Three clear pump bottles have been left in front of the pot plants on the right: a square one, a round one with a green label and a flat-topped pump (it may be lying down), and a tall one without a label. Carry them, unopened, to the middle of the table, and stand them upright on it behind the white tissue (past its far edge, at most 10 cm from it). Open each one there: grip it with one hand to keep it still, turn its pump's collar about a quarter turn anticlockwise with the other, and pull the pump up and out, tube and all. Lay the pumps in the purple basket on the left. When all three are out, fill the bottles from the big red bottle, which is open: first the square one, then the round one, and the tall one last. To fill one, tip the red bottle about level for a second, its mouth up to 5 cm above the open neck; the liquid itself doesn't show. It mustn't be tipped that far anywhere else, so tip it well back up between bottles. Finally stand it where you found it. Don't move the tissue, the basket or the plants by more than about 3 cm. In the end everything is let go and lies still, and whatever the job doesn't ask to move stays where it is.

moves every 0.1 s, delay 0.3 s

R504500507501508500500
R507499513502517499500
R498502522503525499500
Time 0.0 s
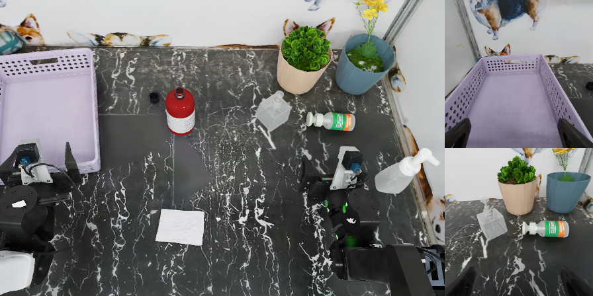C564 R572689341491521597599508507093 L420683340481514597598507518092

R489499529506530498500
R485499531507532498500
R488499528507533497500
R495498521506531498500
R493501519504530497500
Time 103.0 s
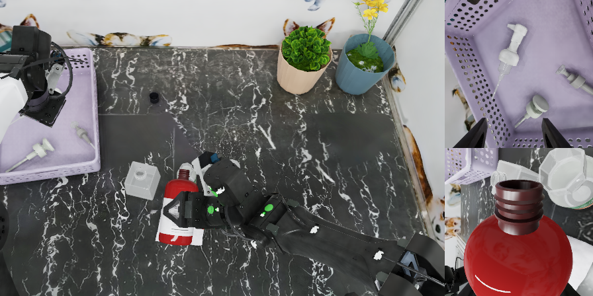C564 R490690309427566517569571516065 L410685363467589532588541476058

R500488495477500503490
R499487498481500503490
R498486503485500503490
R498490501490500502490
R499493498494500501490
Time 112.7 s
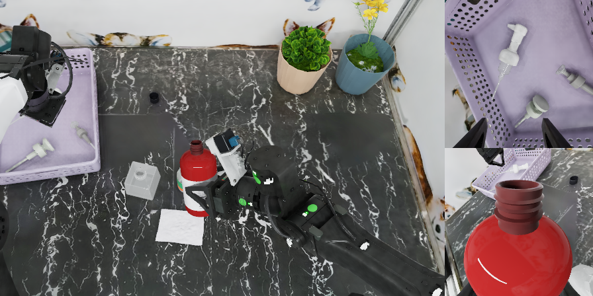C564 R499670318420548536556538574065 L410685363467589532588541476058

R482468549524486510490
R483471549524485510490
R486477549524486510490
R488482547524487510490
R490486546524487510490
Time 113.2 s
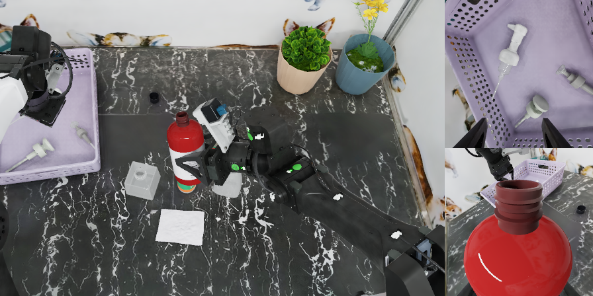C564 R494669333413540527542533585065 L410685363467589532588541476058

R492485535521490508490
R493488534521493508490
R494490535521495508490
R494496542521495509490
R495496536519497507490
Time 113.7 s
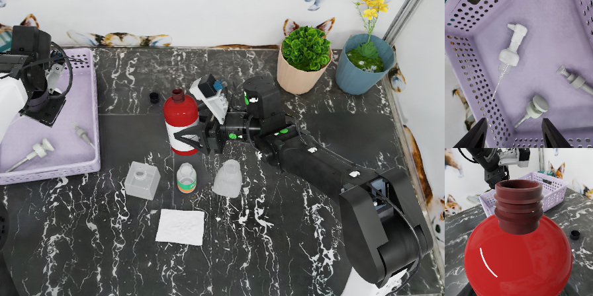C564 R491673350407531518526525593065 L410685363467589532588541476058

R496501535518499507490
R496502534519501507490
R493505538521502508490
R494502532519503507490
R495506526516504506490
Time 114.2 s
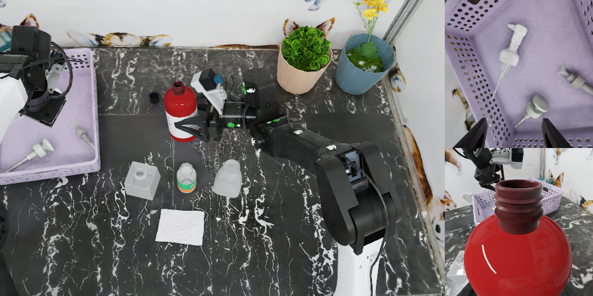C564 R489681362404523515518515597065 L410685363467589532588541476058

R496505523514504505490
R496505522514504505490
R496505521512505505490
R498501517511505504490
R498497515510505504490
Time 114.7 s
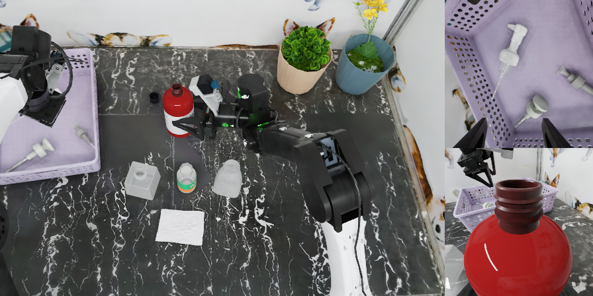C564 R487691369403519516518509598065 L410685363467589532588541476058

R499493514509505504490
R499491514509505503490
R499493513508505503490
R500496512507505502490
R500498511506505502490
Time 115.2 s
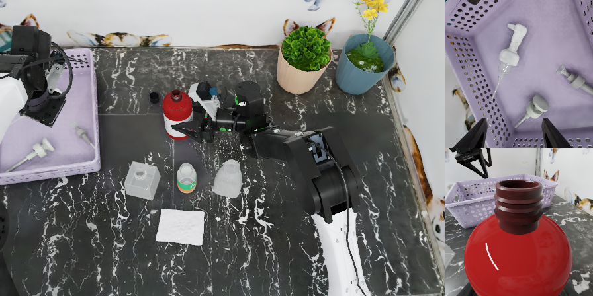C564 R486698371403517516518506598065 L410685363467589532588541476058

R500501510505505502490
R500502510504505501490
R501501510504505501490
R501501510503505501490
R501501509502505501490
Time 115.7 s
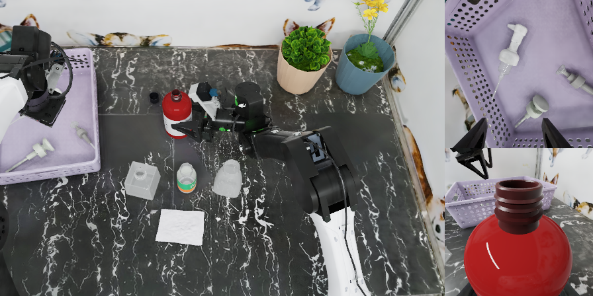C564 R486698371402515516517504598065 L410685363467589532588541476058

R501501509502506500490
R502501509502506500490
R502501509502506500490
R502501508501505500490
R501500505501504500490
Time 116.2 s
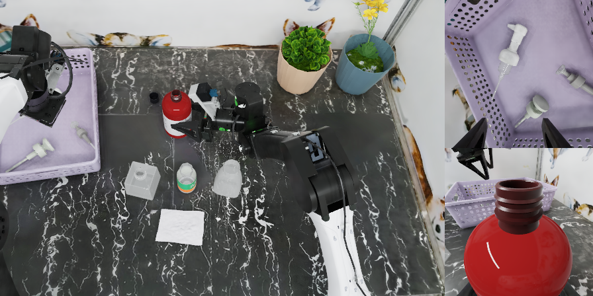C564 R486698372402514517517502598065 L410685363467589532588541476058

R501501504
hold
hold
hold
hold
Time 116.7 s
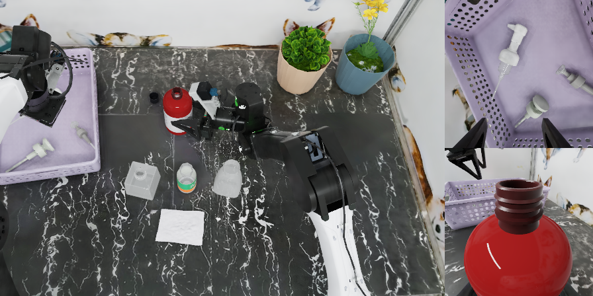C564 R486698374403514521522501598065 L410685363467589532588541476058

hold
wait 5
R500501498499499500528
R500501498499499500528
R500501498499499500525
R500505497497499499500
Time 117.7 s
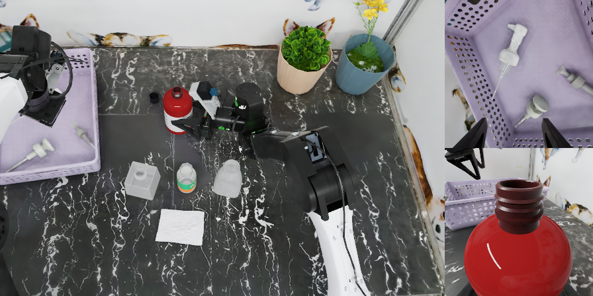C564 R486698374403514522522501598066 L410685363467589532588541476058

R500506497496499499500
R500507498496500499500
R501507498496500498500
R501507499496500498500
R501505499497500499500
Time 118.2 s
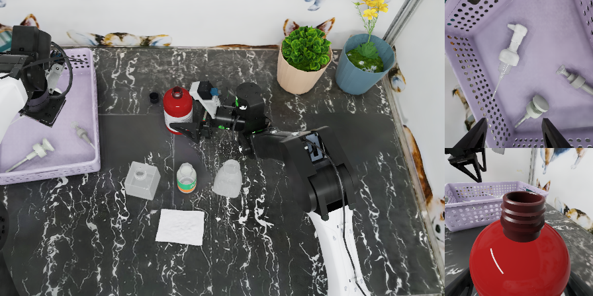C564 R486697374403511522522498598092 L410685363467589532588541476058

R510501495499499500500
R521497491500497500500
R530491490
R532477493503499501500
R527465495506500501500
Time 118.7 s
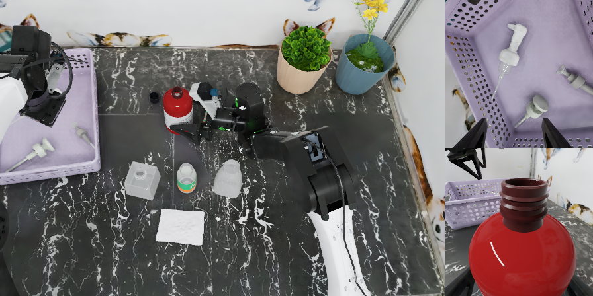C564 R487700373403514520521502598092 L410685363467589532588541476058

R518464495507499502500
R520465495506499501500
R523468493504499501500
R518474494504499500500
R512478498504500500500
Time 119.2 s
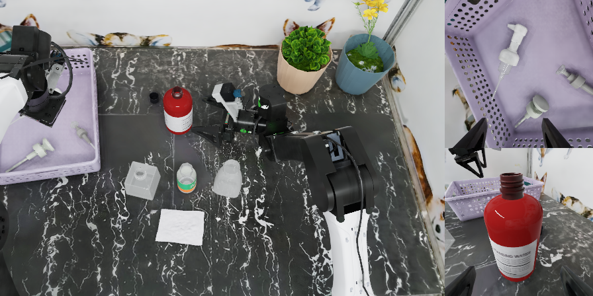C564 R500697372403515522522504597092 L410685363467589532588541476058

R503485498504499500500
R499490497503499500500
R498489496503499500500
R498489497503499501500
R498489497503499501500
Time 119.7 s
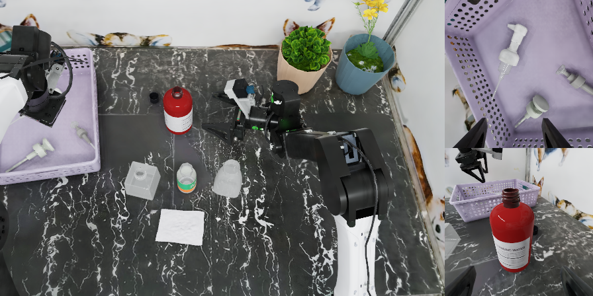C564 R506692371404515522523504597092 L410685363467589532588541476058

R498490499503499501500
R498493499
R498497499
R499498500
hold
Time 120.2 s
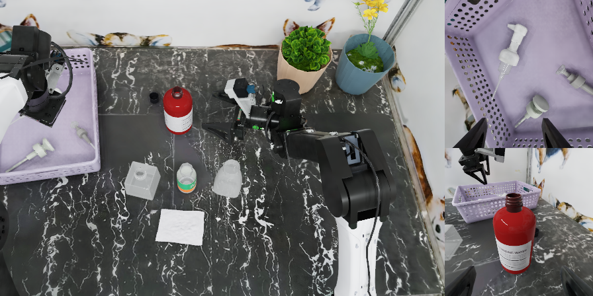C564 R506690371403514522522502597092 L410685363467589532588541476058

hold
hold
hold
hold
hold
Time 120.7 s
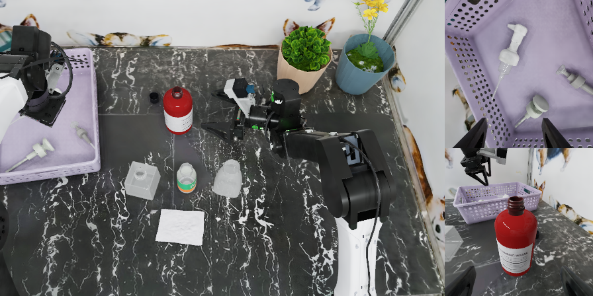C564 R505690370403513522522501598092 L410685363467589532588541476058

hold
hold
hold
hold
hold
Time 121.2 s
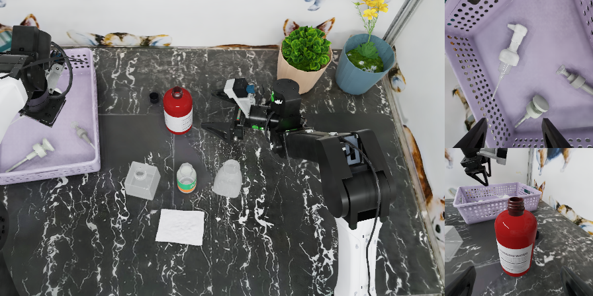C564 R505690370403513522522501598092 L410685363467589532588541476058

hold
hold
hold
hold
hold
